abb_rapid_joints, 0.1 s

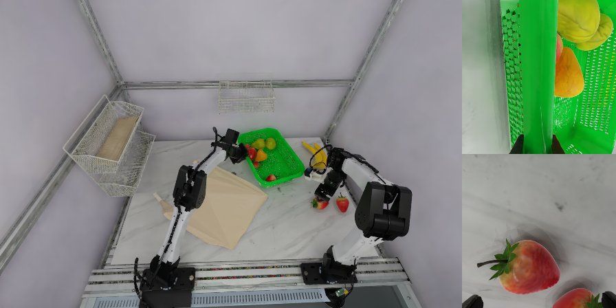R joints -12 98 72 -62 2 -58, 304 -371 88, 2 -3 -100, 73 -69 3, 91. L joints -26 141 124 -32 22 -56, 533 -31 96, 37 -60 -71, 20 -69 69, 18. Camera -123 75 860, 66 -2 -75, -3 -100 0
T_ROB_R: MoveAbsJ [-11.7,97.9,71.8,-62.4,1.5,-58.1], vmax, fine, tool0;
T_ROB_R: g_MoveTo 91.4;
T_ROB_L: MoveAbsJ [-26.4,141.1,123.9,-32.3,21.9,-55.8], vmax, fine, tool0;
T_ROB_L: g_MoveTo 18.0;

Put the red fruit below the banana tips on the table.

T_ROB_R: MoveAbsJ [-5.9,104.4,89.3,-77.7,-5.6,-45.2], vmax, fine, tool0;
T_ROB_R: g_MoveTo 92.3;
T_ROB_L: g_MoveTo 13.5;
